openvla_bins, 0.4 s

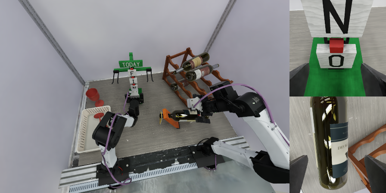R 281 81 613, -51 25 82, 2 -95 30, 87. L -77 -14 866, -7 -79 61, 100 -6 4, 77. Camera 824, -1 -54 -84

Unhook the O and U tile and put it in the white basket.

128 128 128 128 128 128 254 128 126 130 128 128 128 221
